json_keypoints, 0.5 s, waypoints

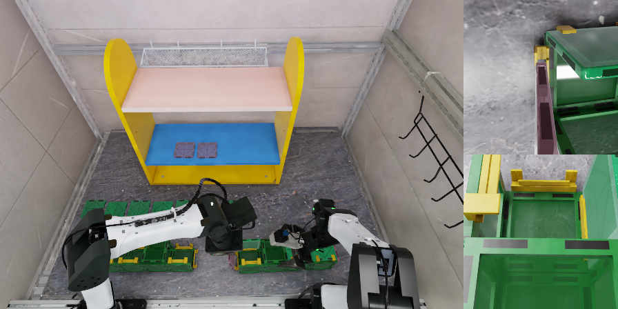R 157 -195 77, -4 74 -67, 100 5 0, 81. L 149 -42 116, 1 -18 -98, 0 -98 18, 6. Camera -123 -52 888, 64 0 -77, -1 -100 -1
{"right": {"points": [161.5, -284.1, 156.6, 106.7, -197.2, 76.5, 207.5, -192.2, 76.7]}, "left": {"points": [148.4, -21.3, 234.4, 149.2, -55.1, 118.6, 149.3, -29.7, 114.1]}}

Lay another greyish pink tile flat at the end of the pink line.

{"right": {"points": [161.3, -284.1, 156.6, 113.2, -197.0, 76.5, 200.7, -192.6, 76.7]}, "left": {"points": [236.8, -35.1, 268.9, 273.9, -56.4, 156.3, 284.9, -39.8, 158.6]}}
